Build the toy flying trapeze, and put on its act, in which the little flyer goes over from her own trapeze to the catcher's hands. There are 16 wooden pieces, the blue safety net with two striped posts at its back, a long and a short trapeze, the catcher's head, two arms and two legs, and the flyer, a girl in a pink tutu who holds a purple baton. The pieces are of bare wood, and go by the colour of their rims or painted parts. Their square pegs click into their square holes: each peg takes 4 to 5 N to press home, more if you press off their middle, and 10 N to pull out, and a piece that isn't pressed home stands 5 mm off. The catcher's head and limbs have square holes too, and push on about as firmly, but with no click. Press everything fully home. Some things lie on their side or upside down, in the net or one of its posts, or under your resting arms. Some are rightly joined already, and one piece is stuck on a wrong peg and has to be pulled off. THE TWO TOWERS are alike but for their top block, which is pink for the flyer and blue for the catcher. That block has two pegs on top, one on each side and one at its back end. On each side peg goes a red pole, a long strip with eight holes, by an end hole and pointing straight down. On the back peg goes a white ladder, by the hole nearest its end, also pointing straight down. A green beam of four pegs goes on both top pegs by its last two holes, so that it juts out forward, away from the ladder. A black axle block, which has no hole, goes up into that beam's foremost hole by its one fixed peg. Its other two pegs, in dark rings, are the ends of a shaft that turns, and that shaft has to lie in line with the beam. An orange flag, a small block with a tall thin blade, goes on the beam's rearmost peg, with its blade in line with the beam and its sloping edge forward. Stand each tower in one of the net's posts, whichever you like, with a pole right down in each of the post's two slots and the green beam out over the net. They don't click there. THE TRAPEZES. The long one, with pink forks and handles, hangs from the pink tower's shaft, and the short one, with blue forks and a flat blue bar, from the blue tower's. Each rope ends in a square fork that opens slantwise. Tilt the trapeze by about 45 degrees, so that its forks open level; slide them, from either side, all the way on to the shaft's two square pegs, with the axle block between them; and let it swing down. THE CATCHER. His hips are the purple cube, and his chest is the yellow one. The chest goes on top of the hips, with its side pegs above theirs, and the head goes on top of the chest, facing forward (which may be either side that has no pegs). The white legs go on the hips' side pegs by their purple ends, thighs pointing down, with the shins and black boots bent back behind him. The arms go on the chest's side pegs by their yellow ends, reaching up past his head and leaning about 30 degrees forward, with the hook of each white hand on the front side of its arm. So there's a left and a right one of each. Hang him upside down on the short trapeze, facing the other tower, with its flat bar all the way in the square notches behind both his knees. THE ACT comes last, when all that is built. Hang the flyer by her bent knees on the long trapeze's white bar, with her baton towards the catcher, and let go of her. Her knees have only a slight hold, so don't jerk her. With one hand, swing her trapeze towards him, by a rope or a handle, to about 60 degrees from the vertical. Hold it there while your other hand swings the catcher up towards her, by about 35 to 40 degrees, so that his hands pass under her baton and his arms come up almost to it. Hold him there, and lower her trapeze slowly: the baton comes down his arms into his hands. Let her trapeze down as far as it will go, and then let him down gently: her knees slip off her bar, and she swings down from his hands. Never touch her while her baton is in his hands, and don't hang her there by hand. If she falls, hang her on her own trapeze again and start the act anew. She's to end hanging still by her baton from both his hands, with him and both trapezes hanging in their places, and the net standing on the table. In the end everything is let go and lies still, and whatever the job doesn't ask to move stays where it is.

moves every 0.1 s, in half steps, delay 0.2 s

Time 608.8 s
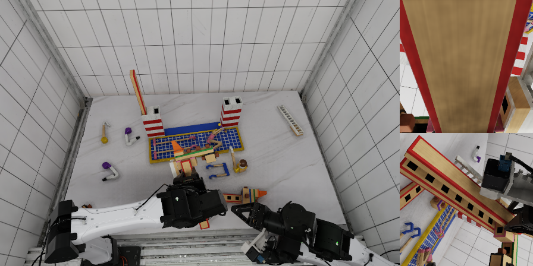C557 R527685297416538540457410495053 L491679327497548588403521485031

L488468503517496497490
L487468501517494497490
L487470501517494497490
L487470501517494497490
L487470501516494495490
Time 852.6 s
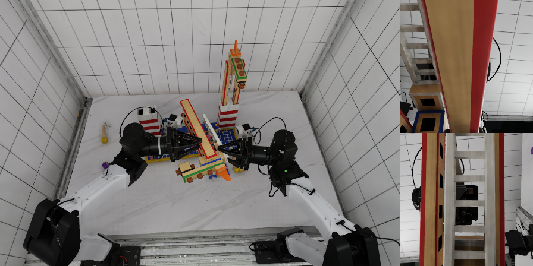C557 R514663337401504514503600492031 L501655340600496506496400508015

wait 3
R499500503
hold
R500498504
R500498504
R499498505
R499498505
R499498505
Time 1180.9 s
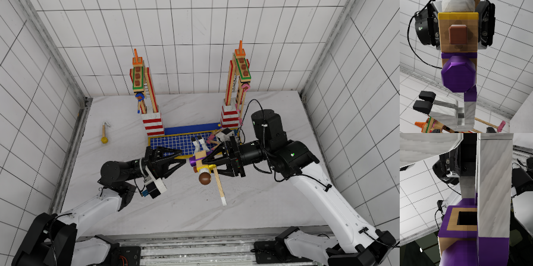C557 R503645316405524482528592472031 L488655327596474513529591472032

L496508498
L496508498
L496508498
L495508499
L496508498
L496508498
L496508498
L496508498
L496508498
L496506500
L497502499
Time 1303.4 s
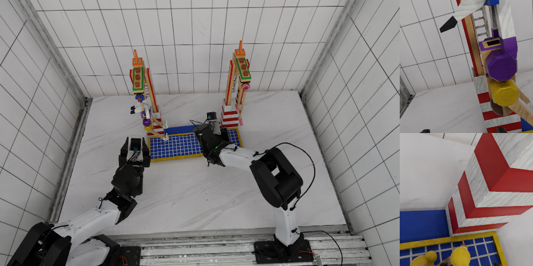C557 R525713393531545584592462487034 L443679360489501599597524510047

R487502510500494504500
R487500506500494504500
R487498506501494506500
R487500506500494504500
R489500505500496504500
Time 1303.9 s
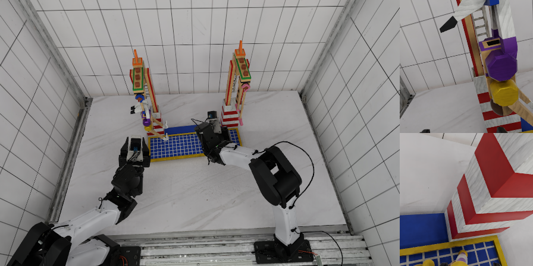C557 R525713394530545584592463487034 L443679360489501599597524510047

R489500505500496504500
R489500505500496504500
R489500502
R489500502
R489500502
R489502502
R489500502
R489500502
R489502502
R489502502
R486502504500492504500
R480502505500490507500
R480502505500490507500
R483502503499492505500
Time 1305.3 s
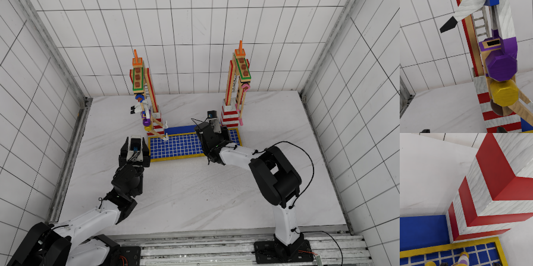C557 R524713395529545584592464487034 L443679360489500599597524510047

R491502501499496503500
R497502499500500500500
hold
hold
hold
hold
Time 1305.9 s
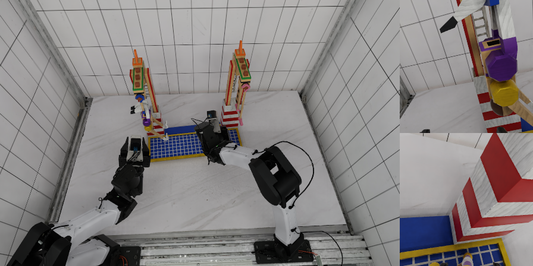C557 R524713395529546584593464488034 L443679360489500599597524510047

hold
R498500501500498500466
R498500501500498500466
R498498501500498500487
R497500499501498502495
R497500499501498502495
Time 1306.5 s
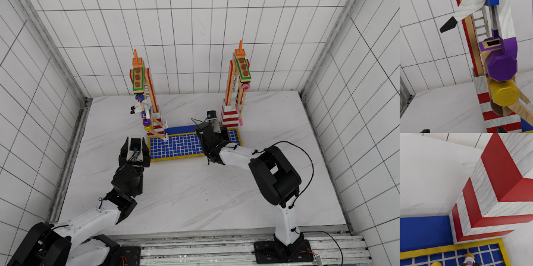C557 R524713395529546584593464488006 L443679360489500599597524510047

R497500499501498502495
R497490499
R497480499
R497462499
R497442499
R498438501
R501436497
R498434489 L502498503497500502500
R494432483500496504495 L503494505492502502500
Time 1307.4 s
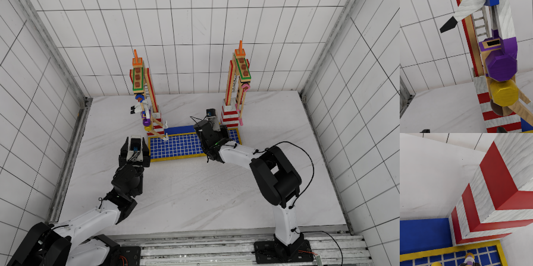C557 R523710395529546584592463488006 L443679360489500599597524510047

R489428460496486505495 L512490512481504507500
R482424436491476505495 L517496516470508512500
R479436435490474506495 L517510516467508511500
R480462421488466503494 L522528513457512514500
R485490413485460495495 L527540509449514517500
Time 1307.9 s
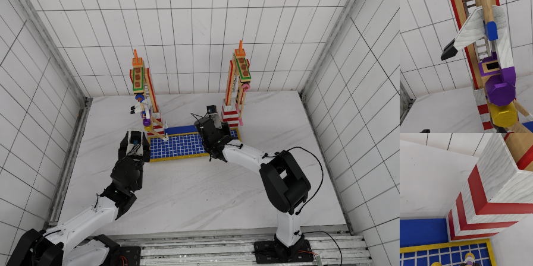C557 R522698389521548585594465496006 L445671363492506600596526506047

R489506420484464493495 L522538505454514514500
R482498420492460491495 L524534502452516513500
R476492419499456491495 L528542497446518514500
R476494411505452485494 L535536493439522516500
R472488419513450483494 L538536486437522515500
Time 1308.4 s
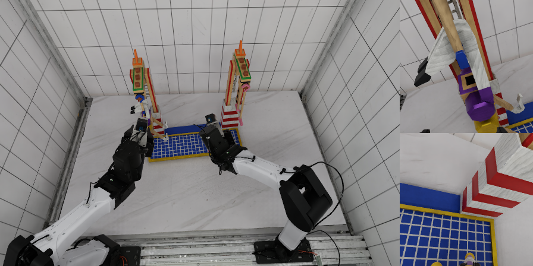C557 R521701373507554584589458519006 L451667365500526597594532491047

R470480432522452482495 L539546476434524515495
R471478438525456480495 L540556469434526515495
R472472447531460478495 L543562460433528513500
R473464451535464476495 L547560455434528510500
R477458455539468476495 L553560453433528506500
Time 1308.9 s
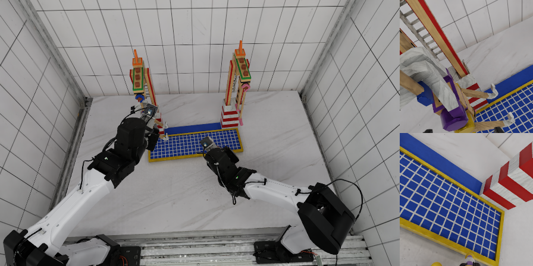C557 R518703359493549587574444537006 L458664365511550586590532471043

R481454458541474475495 L555562452435528505500
R485450460543478474495 L561572454436528502500
R488448461544482473495 L563578454434526500500
R489444460546486472495 L562586464441522499500
R489442460547490474495 L559588473450518498500
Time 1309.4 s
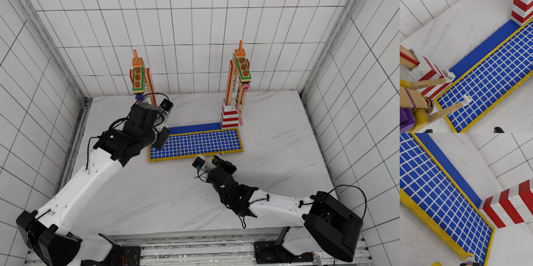C557 R514701350484533593552423537006 L471669361524573564582519447043

R489438460546496472495 L539580479462512500500
R489440460545500470495 L524564485474506500500
R483448461541504468495 L512540488483502499500
R480456460537508465495 L505530490487500501500
R460462466534510463495 L504528491487500501500
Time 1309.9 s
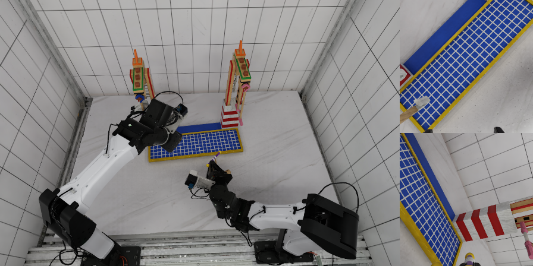C557 R509694342482513598531407518006 L479678360530582548578508438043

R443462472529512463495 L502528492488500503500
R452462483523512476495 L502528492488500503500
R448462499518510487495 L500526493489498502500
R446472512513508490495 L500526493489498502500
R427484519512504488495 L500526493489498502500
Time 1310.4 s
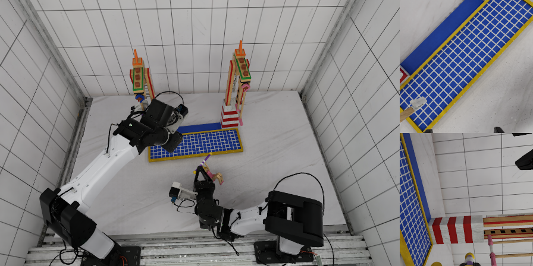C557 R497692338489500599507400501006 L479678360530583548578507438043

R446488512508500490495 L500526493489500502500
R451492523506498494495 L500526493490500504500
R453492534505498497495 L499524491490500504500
R441494541504498500495 L498524492490500504500
R453500534 L498524492490500504500
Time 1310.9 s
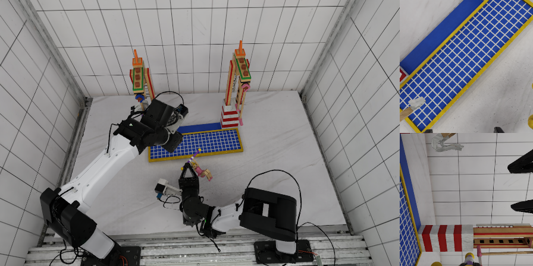C557 R486692343492497600501400497006 L479679360531583547578507438043

R461500528502494496495 L498524492490500504500
R467498527502492496495 L498522492490500504500
R468498529502492496495 L498522492490500504500
R471500525502492496495 L498520492492498502500
R474502518501492495495 L498516492492498502500
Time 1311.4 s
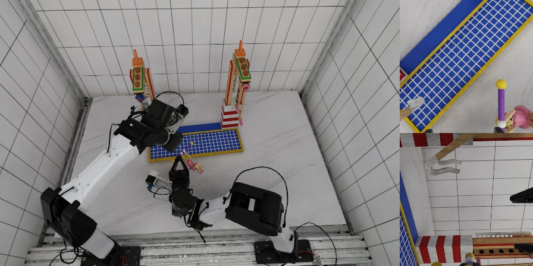C557 R480692349494496600501400496006 L479680360530583546578506438043

R475502513500492496495 L496516493494498501500
R478500514501492497495 L497516495495500503500
R479500515501492497495 L499516494495500503500
R480502517502492499495 L497516495495500503500
R482502513501492497495 L496516493495500503500
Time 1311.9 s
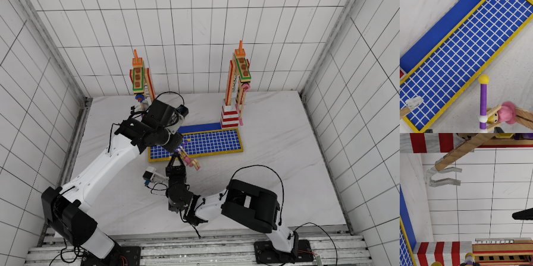C557 R478692352494495600501400495006 L479680360530583546578506438043

R484500508501492497495 L497514495495500503500
R485498502502492499495 L497516495495500503500
R487498501502492499495 L497514495495500503500
R488498500502492499495 L497514495495500503500
R488496500500492500495 L497516495495500503500
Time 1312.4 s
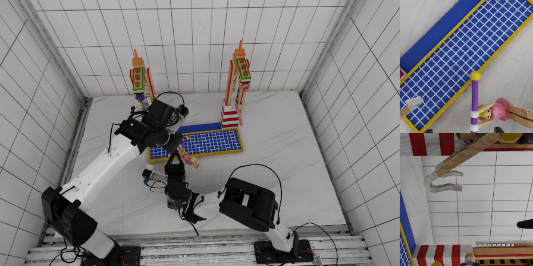C557 R477693353494495600500400495006 L479680360530583546578506438043

R488496500500492500495 L497516495495500503500
R488496500500492500495 L496516493495500503500
R491494501501494502495 L497516495495500503500
R491494501501494502495 L497516495495500503500
R491492501501494502495 L497516495495500503500
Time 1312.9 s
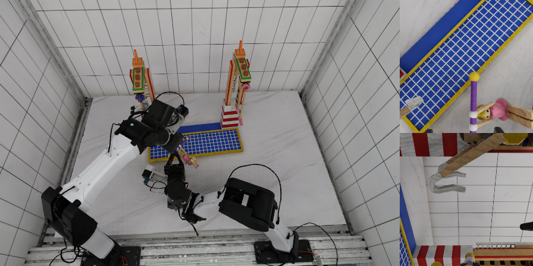C557 R477694353493496600499400496006 L479680360530583546578506438043

R490492499501494502495 L497516495495500503500
R491494501501494502495 L497516495495500503500
R491494501501494502495 L497516495495500503500
R496496500501496502495 L501522497494502501500
R499500503500500500495 L505528501494502501500
R498500501 L509528504495504499500
L511522507
L513516511
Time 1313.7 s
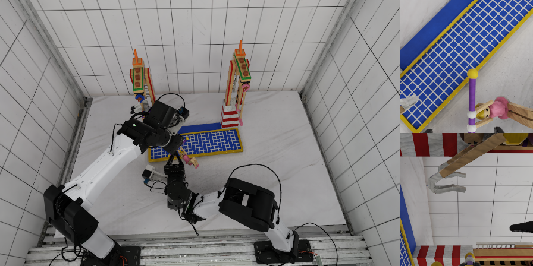C557 R477694353493496600499400496006 L480684359529586543578504437043

R496498500 L513510513502504496500
R496498500 L512506512504504495500
R496498500 L512506512502504496500
R496498500 L512508512502504496500
R496498500 L510506513502504496500
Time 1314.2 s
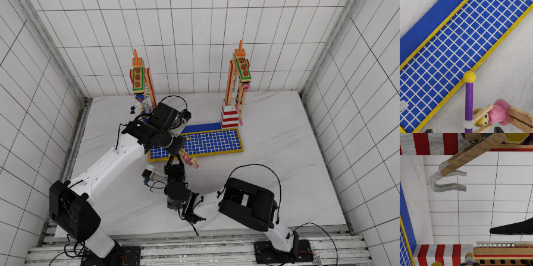C557 R477694353494496600498400496006 L481687360531586541577503436043

R496498500 L508502509505504497500
L504498507
L504494507
L502490508
L502490508
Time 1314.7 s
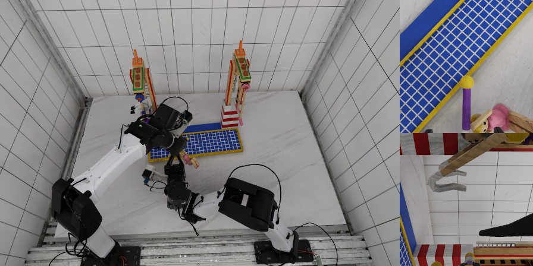C557 R477694353494496600498400496006 L482689360531586540577502436043

L501490506
L501490506
L503490505
L503490505
L501490506
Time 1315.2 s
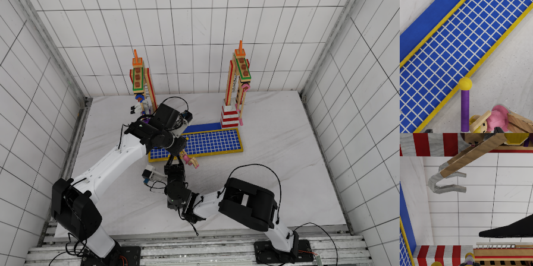C557 R477694354493496600498400496006 L482689361531586540577502436043

L501490506
L501490506
L501490506
L504486510505504497500
L505482511508504498500
L505482509507504496500
L505484509507502496500
L502490503503500498500
L500496500500498500500
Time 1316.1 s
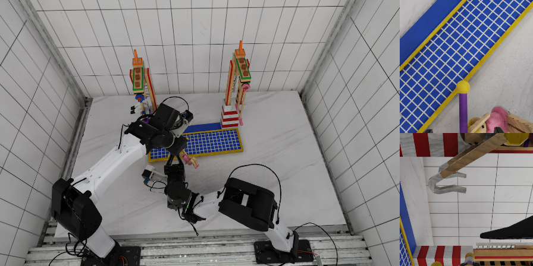C557 R476694354493496600498400496006 L483689361533585541575502434043

L499496498
L497496499
L496496500
L496496500
L497496499
L497496499
L498496501
L498496501
L498496501
L498496501
L497496502
L497494502
L498496501
L498496501
L499492503
L498488504502496499500
L498488504
L498488504
L499490503
L501494502502500499500
L499494503
L499494503
L499494503
L501494502
L501494502
L501494502
L501494502
L501494502
L501494502
L501494502
L499494503
L499494503
L501494502
L502492503
L502488503504498500500
L500488504
L500492504
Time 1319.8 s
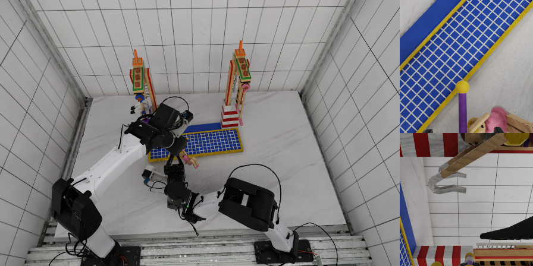C557 R476694354493496600498400496006 L483689361533585541576502435043

L499494503502498499500
L498496501
L498496501
L498496501
L498496501
L498496501
L498496501
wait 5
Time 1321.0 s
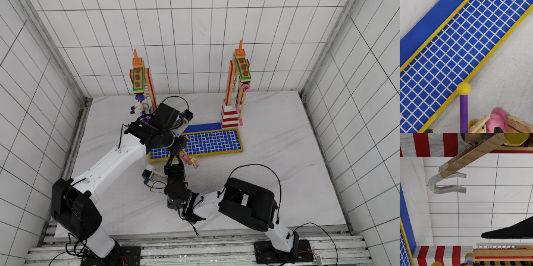C557 R476694354493496600498400496006 L483688361533585541576502435043

L501504502
L502510503
L503516505
L506522506
L507526507
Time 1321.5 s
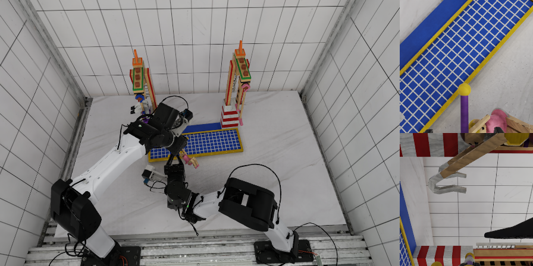C557 R476694354493496600498400496006 L483688362533584542576502435043

L509528511
L508526509
L508530509
L508536509495502503500
L507536507493502504500
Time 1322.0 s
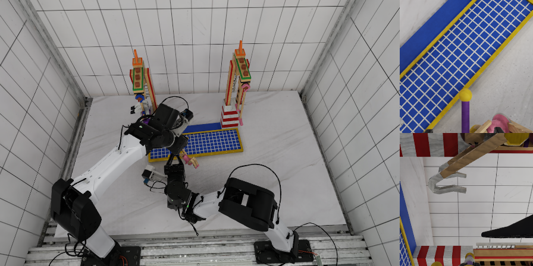C557 R476694354493496600498400496006 L484688363534583544576503435043

L508538509493502504500
L508538509493502504500
L507534507493502504500
L506532506495502503500
L505528504495502503500
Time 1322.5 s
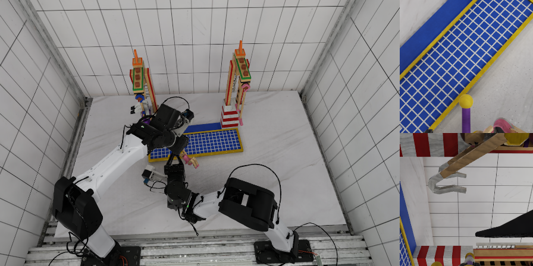C557 R476694354493496600498400496006 L484690364534584543576503435043

L505526504495502503500
L504526502495502503500
L504526502493502504500
L504526502493502504500
L504526502493502504500
L504528502493502504500
L504526502493502504500
L503522501495502503500
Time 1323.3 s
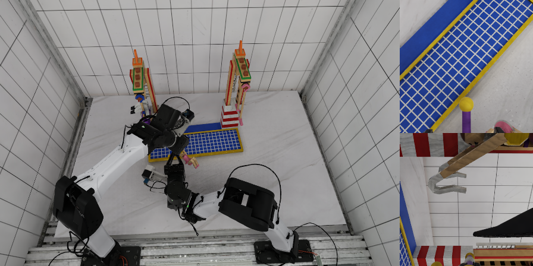C557 R476694354493496600498400496006 L484691364534584543576503435043

L503514501
L503512501
L503512501
L503512501
L503512501
L503512501
L502508499
hold
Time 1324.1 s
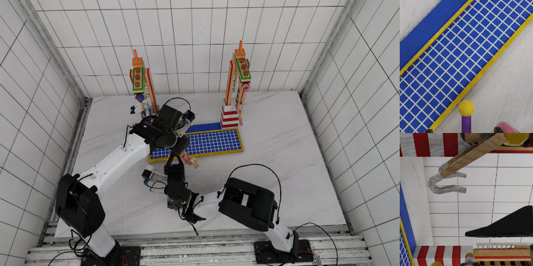C557 R476694354493496600498400496006 L485693364533585542576502435043

hold
hold
L502498499500500500460
L502498499500500500460
L500498500500500500480
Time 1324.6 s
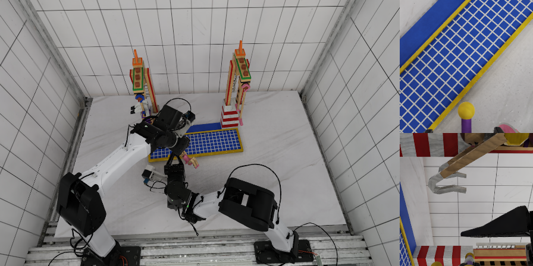C557 R476694354493496600498400496006 L485694364533585541576502435013

L500498500500500500494
L500498500500500500494
L500498500500500500494
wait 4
R500500500500500500516
R500500500500500500516
R500500500500500500513
hold
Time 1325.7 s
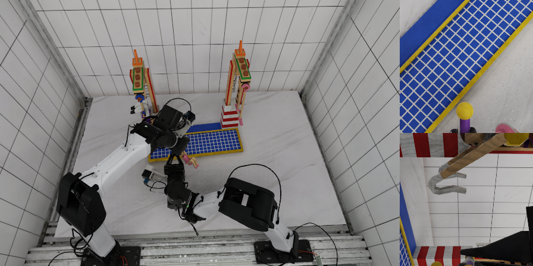C557 R476694354493496600498400496021 L485694364533585541576502435006

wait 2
R502502487
R502502473
R504504446
R508506420
R509506419
R531498425
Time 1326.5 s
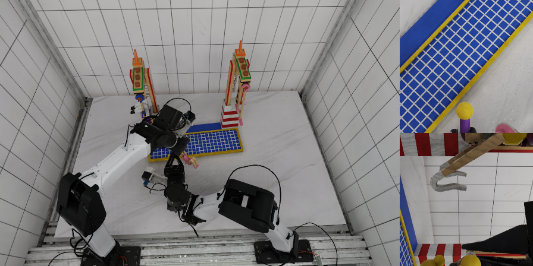C557 R476694348492496600498400496021 L485694364533585541576502435006

R553492433499506503500
R560488440499508503500
R566480469500510504500
R575480501502510503500
R586480518501510502500
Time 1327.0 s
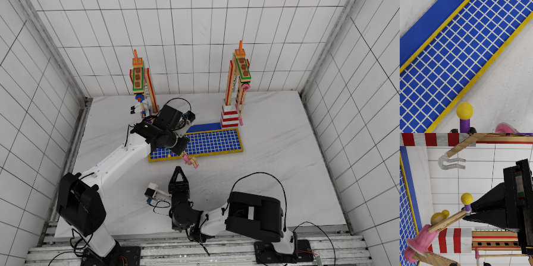C557 R484692335493496600500400496021 L485694364533585541576502435006

R589480530501510502500 L498502497499502503494
R585480532502508503500 L496504493496502505494
R579486534503506501500 L495506489495504508494
R574492530503504501500 L490520480489508513494
R575494527503502501500 L484532470484510519494
